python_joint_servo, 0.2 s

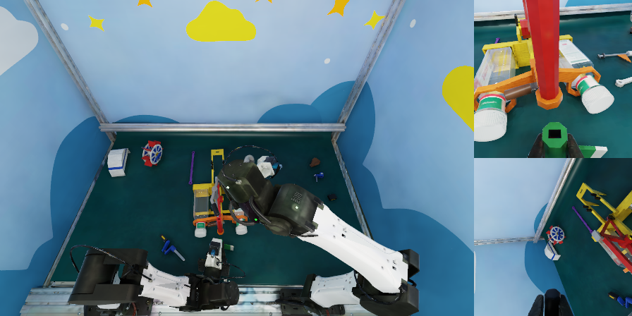R joints 63 75 94 -52 31 99, 245 -37 377, 78 39 -49, -36 -36 -86, 12. L joints -90 104 38 13 -73 -51, 162 -6 67, 95 -17 -25, -18 -98 -2, 17. Camera -99 -61 871, 63 -1 -78, -1 -100 0
right.servo_j([1.105, 1.310, 1.634, -0.904, 0.534, 1.729])
right.gripper.move(0.012)
left.servo_j([-1.574, 1.820, 0.661, 0.233, -1.268, -0.898])
left.gripper.move(0.017)

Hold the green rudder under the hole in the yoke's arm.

right.gripper.move(0.000)
left.servo_j([-1.576, 1.818, 0.659, 0.259, -1.266, -0.883])
left.gripper.move(0.002)
